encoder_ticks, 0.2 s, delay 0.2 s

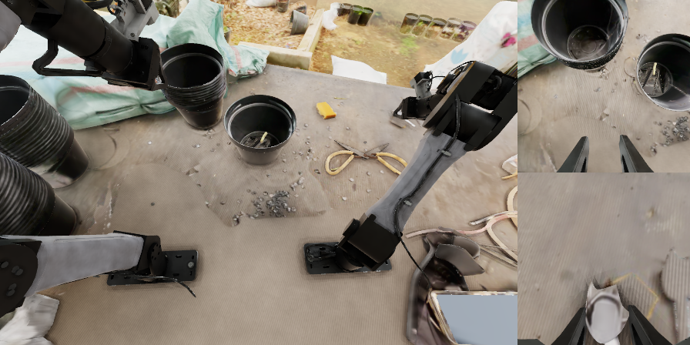R joints -42 143 116 -36 -24 -33, 478 -565 16, 59 4 -81, -4 -100 -7, 42. L joints -12 73 94 -77 3 3, 282 169 301, 54 -14 -83, -26 -97 0, 30. Camera -85 -7 555, 52 -4 -85, -5 -100 1
1570,3671,3363,1642,1772,1667,42,1917,2878,3116,1176,2080,2083,30

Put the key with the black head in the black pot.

1615,3528,3266,1637,1802,1702,0,1917,2878,3116,1176,2080,2083,30
